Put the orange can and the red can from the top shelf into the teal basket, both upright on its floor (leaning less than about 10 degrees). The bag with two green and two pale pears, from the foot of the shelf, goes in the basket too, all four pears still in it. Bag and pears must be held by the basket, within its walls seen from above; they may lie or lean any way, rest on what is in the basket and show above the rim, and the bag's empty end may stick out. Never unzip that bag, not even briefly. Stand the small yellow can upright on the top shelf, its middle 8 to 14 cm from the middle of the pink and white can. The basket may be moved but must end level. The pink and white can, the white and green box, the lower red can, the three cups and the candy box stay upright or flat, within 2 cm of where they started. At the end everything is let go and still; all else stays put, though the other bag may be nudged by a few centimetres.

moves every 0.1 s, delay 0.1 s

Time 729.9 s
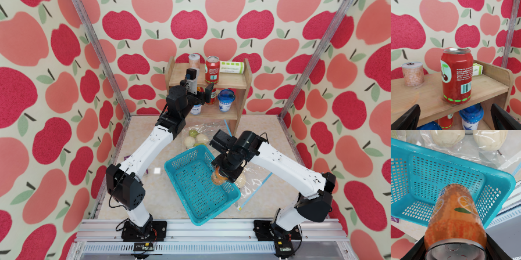C550 R524662328481598506570518431067 L506597404549487586587499450086

L500495498
L500495498
L500496498
L500497498
L500498498
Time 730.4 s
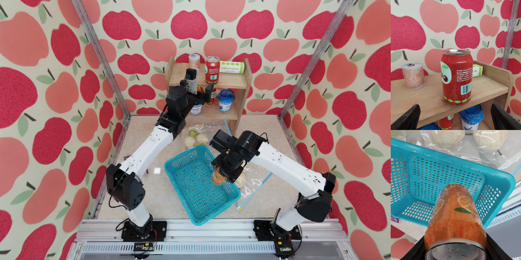C550 R524662328481598506570518431067 L506597404549486586587499450086

L500498498
hold
R497516501497500496490 L507499511
R495530503494499492490 L515500523
R493552505491499488490 L524501539
R492569506489499485490 L531508550
R494570504492499488490 L530514548497500502500
R497562502495499493490 L527516542496500502500
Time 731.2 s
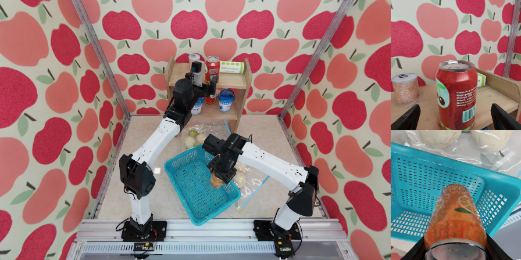C550 R521680330493600497571503430067 L513594417549482585587500450086

R499546500498499497490 L521513531496500502500
R499535501 L517509525497500502500
R499529501 L512510516496500502500
R501528500 L509513510496500502500
R503523498 L507516506495501502490
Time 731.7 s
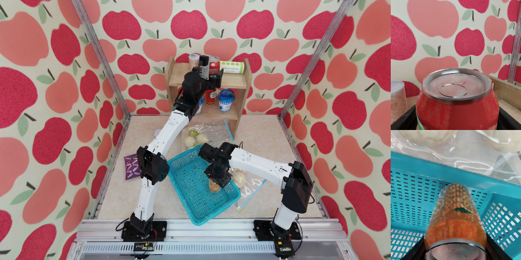C550 R520692330493600498571503430067 L518594425549482585587500451086

R504516497498499497490 L506515505496500502490
R504511497498499497490 L506514505496501502494
R506510496498499497490 L506514505496500502500
R507510495498499496490 L506512505497500501500
R508510495497499496490 L504509504
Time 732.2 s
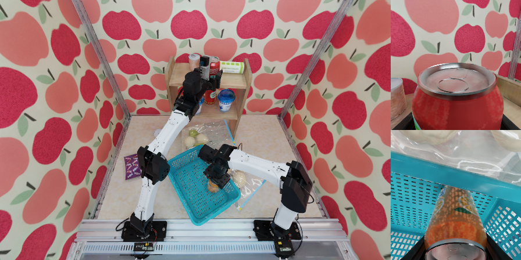C550 R519694331492600498571504430067 L518596426549484586587500450077

R507507495498499496516 L501504502499500500473
R505505497498500497516 L499498500500500500473
R504505497498500497513 L499496499501500499485
R504504497498500497500 L499496499501500499485
R504504497498500497500 L499496498501500499485
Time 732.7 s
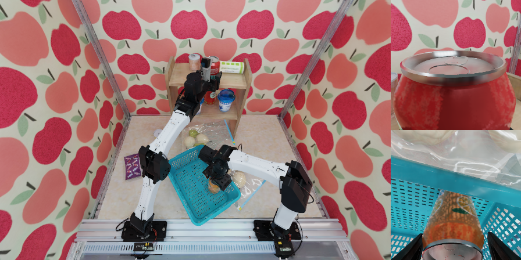C550 R520695330493600497572503430081 L519599427550487586587500450066

R503503498 L499496499
R501486500 L498481496505500497490
R499470501 L497467494509500495490
R498449504501500502500 L492454487512500493490
R500437504502500503500 L487442477515500491490
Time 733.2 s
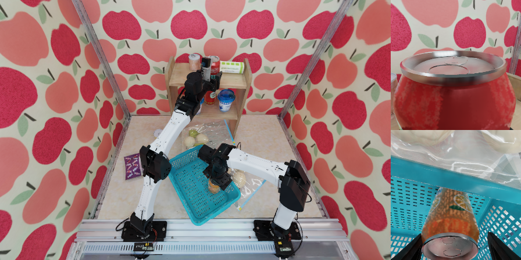C550 R520691330495600496572501430081 L520599428550487586587500450066

R511432506505499508512 L473443453512500493490
R520429507508497513512 L461445431510500494490
R528426512512496521506 L452451412507500498490
R526418516516495528500 L452458408507500500490
R516416522520493533500 L465478417512501506490
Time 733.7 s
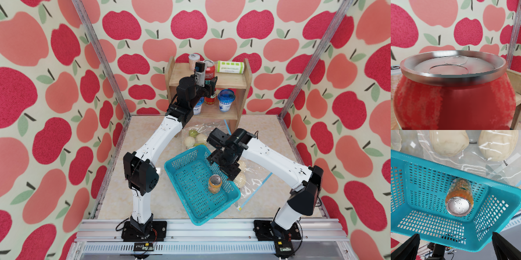C550 R526664336478597507570521432093 L510598409550492586587500450066

R505418527522491535500 L478499426516503511490
R491424533522489536500 L493518438520504517490
R480426537523488537500 L501527448522505520490
R476435532521489532500 L505525451526506521490
R476441525520490528500 L504518451528506520490
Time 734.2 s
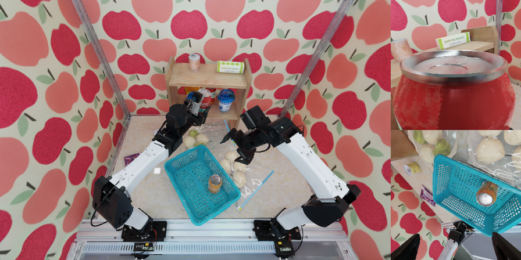C550 R530643348448582523560554441093 L507621389555505583580522445066

R481455515516492520500 L503509450531507519490
R486466509512494515500 L503502451533507517490
R490472505510496511500 L502500455533507516490
R492475504509497509500 L502502459531506515490
R493477504508497508500 L501494468528504510490
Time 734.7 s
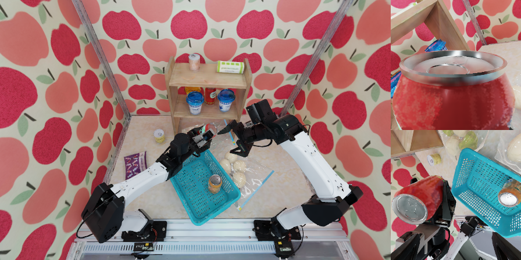C550 R525636352435572526554567449093 L511652370564518575553560440066

R494477504508498507500 L499485476525502505490
R496479503508498506500 L497467487522500498490
R497484502506499505500 L494454495520498493490
R499490500504499503500 L494448498517498489490
R500495500 L494449498515498488490
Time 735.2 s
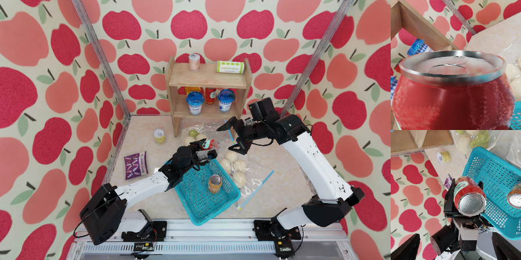C550 R524631353430566528551573454093 L512660364565520573541572444066

L495453497514499488490
L495455497513499489490
L496459497512499489490
L497470499509500492490
L499483500505500495490
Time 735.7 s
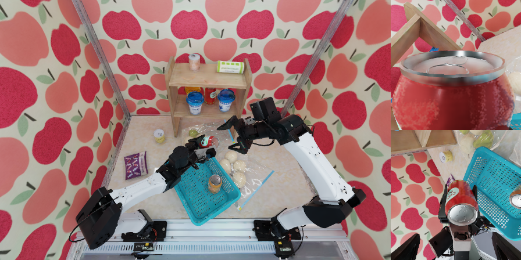C550 R524630353430565529550574456093 L511651364565509575546574451066

L500494500502500498490
L502499499
hold
hold
L500502501
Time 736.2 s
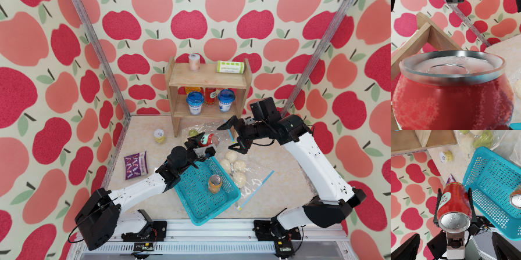C550 R524630353430565529550574456093 L511647364565504576549574454066

L500503501
L500503501
L501502500
L501503500
L500502501
L500502501
R487508499 L500502500
R473515498 L501502500
R465524503 L500502500
R463530508 L500502501
R470527516500504501500 L500502500
R474525519500504501500 L500502500
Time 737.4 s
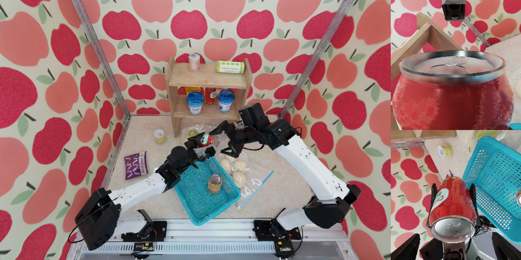C550 R514636352429565527552574457093 L511647364565504576549574454066

R481518515500503501491 L501502500
R488512510500503500491 L500502500
R493508506499502500495
R494508504 L500502501
R495509503
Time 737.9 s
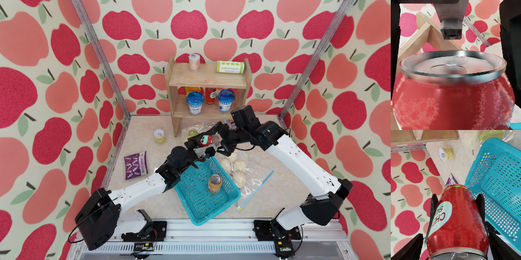C550 R510639355429565529550575457085 L511647364565504576549574454066

R495509503
R496508502499501500466
R497507501499501500466
R498504501499500500482
R498501500500500500485
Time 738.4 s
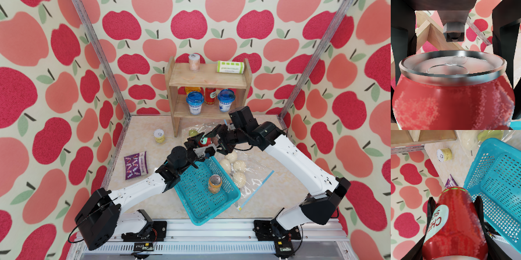C550 R510641355430565529550574455066 L510648365564505576549574454066

R498501500500500500485
R498501500500500500485
L501499499500501499528
L501499499500501499528
L501500500500501500521
R501489500503499503490 L501506500
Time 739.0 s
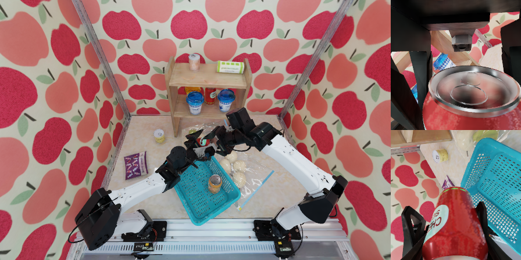C550 R509644355432568528552571453066 L511646364565502576550574455092

R502487500503500503490 L501505500
R502487500503500503490 L501505500
R501488499503499503490 L490505488
R501488499503499503490 L479505476
R511481497503499502490 L461510469496497498495
R522476496 L448516469494493496495
R525489490499498490490 L439532491488486491500
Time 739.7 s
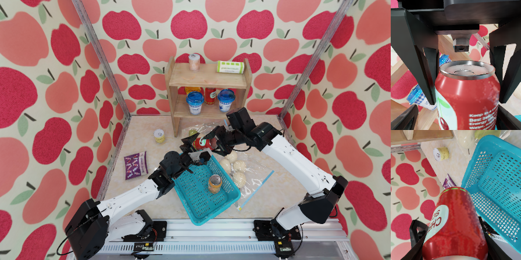C550 R509643355431567528551572454066 L505644357566499575552573455090

R522506484496496480490 L433546513483479487500
R509530477492492469490 L432560527477476484500
R500556474487491460490 L433561528476475480500
R494574483482492456490 L432551525479475476500
R494578492481495455490 L432545524481474475500
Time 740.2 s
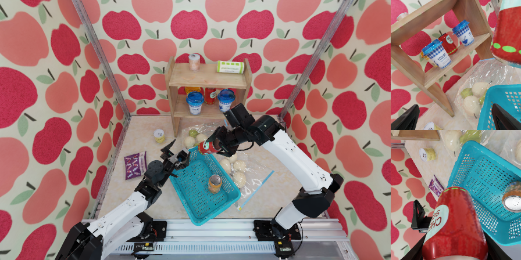C550 R511648348451585518573552455066 L476659362541504591578550462088

R497561503485498465490 L432546524481475474500
R501546506489500475490 L433548523481475474500
R510526501492501483490 L436552524482477475500
R514513496495501488490 L441553524483479476500
R514508493496500491490 L451556529485483479500
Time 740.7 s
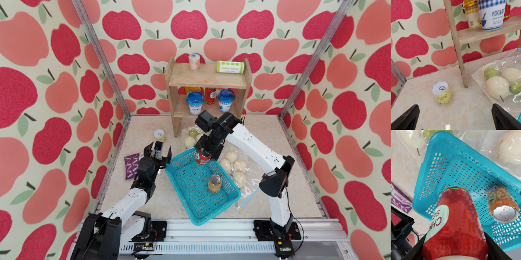C550 R506663352473596507584527453066 L451673373512516598597520485088

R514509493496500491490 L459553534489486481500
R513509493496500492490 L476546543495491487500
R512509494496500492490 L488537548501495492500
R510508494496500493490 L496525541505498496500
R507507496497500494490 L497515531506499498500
